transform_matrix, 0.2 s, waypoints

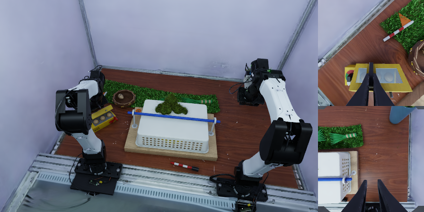R 292 -294 225, 43 0 -90, 0 -100 0, 26. L 269 406 96, 29 32 -90, 75 -66 0, 10. Camera -440 -13 882, 70 9 -71, 15 -99 1
right matrix: 0.901 0.002 0.433 0.292 0.000 -1.000 0.003 -0.294 0.433 -0.003 -0.901 0.225; gripper: 0.026
left matrix: 0.598 0.749 0.287 0.269 0.677 -0.663 0.320 0.406 0.430 0.003 -0.903 0.096; gripper: 0.010

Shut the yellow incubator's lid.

right matrix: 0.901 0.000 0.434 0.292 -0.001 -1.000 0.002 -0.294 0.434 -0.003 -0.901 0.225
left matrix: 0.480 0.773 0.415 0.268 0.588 -0.635 0.501 0.405 0.651 0.004 -0.759 0.095; gripper: 0.007
